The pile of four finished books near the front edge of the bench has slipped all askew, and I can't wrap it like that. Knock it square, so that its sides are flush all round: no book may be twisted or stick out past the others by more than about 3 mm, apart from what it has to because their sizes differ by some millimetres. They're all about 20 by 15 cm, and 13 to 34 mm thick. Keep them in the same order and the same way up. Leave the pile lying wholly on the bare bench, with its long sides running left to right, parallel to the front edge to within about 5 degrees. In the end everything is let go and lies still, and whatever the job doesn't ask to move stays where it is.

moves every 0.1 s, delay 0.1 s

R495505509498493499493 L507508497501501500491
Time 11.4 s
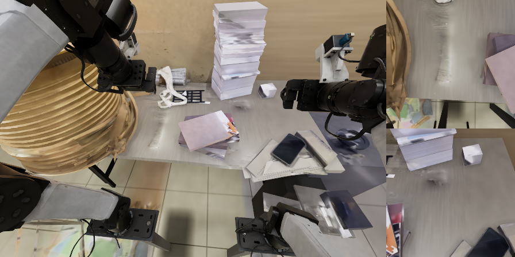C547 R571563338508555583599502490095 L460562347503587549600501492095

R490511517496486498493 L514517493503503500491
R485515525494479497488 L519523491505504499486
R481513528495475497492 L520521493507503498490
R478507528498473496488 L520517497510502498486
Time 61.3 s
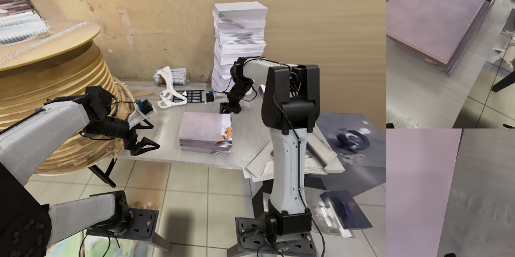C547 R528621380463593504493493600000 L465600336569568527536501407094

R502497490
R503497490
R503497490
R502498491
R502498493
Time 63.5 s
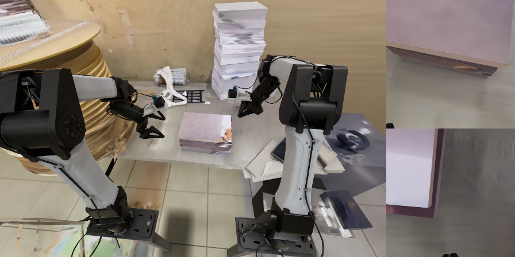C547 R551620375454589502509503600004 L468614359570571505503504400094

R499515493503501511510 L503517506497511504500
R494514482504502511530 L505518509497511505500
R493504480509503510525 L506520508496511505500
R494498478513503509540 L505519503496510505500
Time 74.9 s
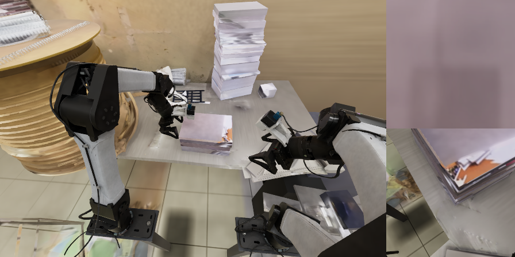C547 R547601321444568547564500577094 L482625365538592494483500401094

L503500502
L502500501
hold
hold
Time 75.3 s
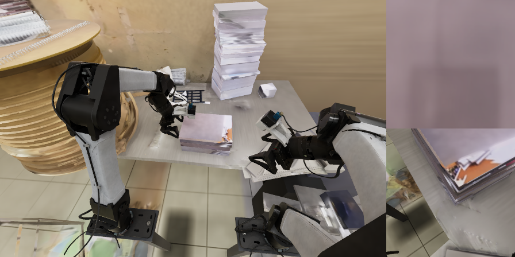C547 R547601321444568547564500577094 L483625365538592494484500401094

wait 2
L503500499501501501500
L505500498
L507500497
L506499497500500501500
L504499497
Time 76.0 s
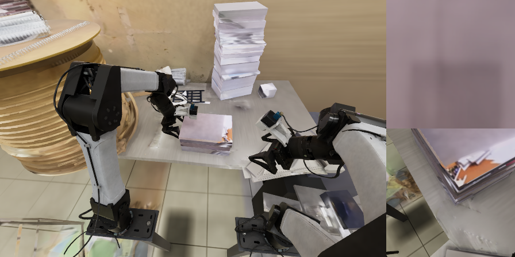C547 R547601321444568547564500577094 L484625365537593494483501401094

L505499496
L505499496
L505498496
L505498496
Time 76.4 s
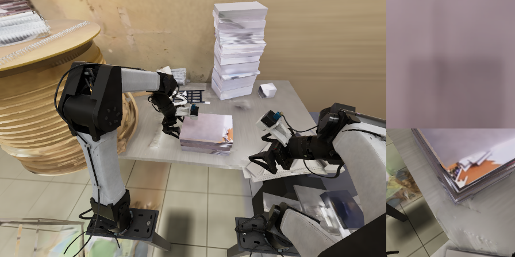C547 R547601321444568547564500577094 L484625365536593494483500401094

L505498496
L505498496
L505498496
L505498496
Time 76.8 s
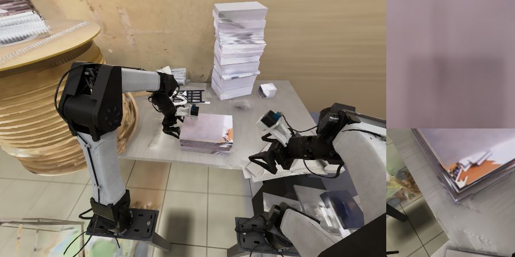C547 R547601321444568547564500577094 L484625365535593494483500401094

L504498496
L504498497
L504497497
L504496498
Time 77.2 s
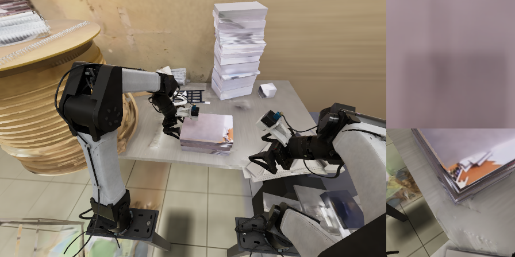C547 R547601321444568547564500577094 L485626364535594494484500401094

L504496498
L504496498
L503497498
L503497498
L503497498
L503497498
L502497499
L502497499
L502497499
L503498500
L502498500
L502498500
L502498500
L502498500
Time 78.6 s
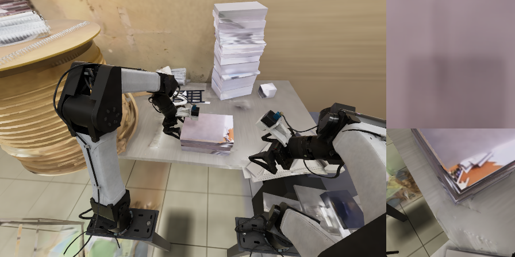C547 R547601321444568547564500577094 L485625364536593494483501401094

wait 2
L499501502
L499501502
L499501501
L499501501
L499501501
R501508512500494500500 L497501501
R502517524499488500500 L496501501500500499500
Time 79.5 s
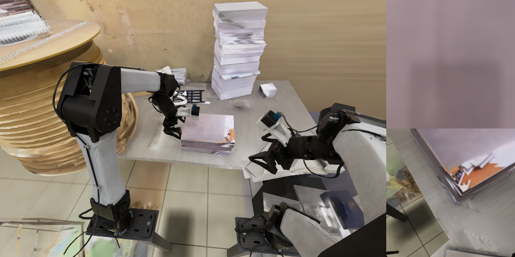C547 R547603322443568545563501578094 L486625363537593494483500401094

R503519529500486499500 L495501501
R504519536502484498500 L492500501500500497500
R505515539507483496500 L488500501499500495500
R504511537508485496500 L486500501499500494500
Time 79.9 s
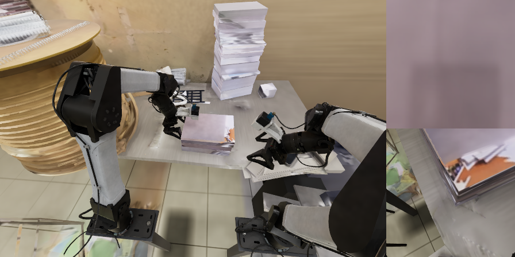C547 R547610330436569533552507585094 L486624363540591493483500401094

R503516537506485497500 L476494496499497492500
R502519536505485497500 L464489490499495492500
R502514530505488497500 L465491490500495494500
R499516527504490497500 L461488488500492495500
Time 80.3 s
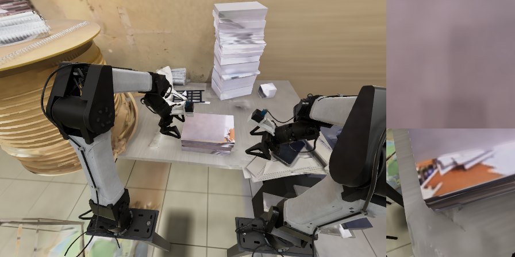C547 R548617340432569525539504592094 L482619362553585494487502401094

R496516526503491497500 L461489482499491496500
R495517527502491497500 L461491478498490496500
R492520527502492497496 L464487474498487495500
R490521526502493497500 L468486471498485494500
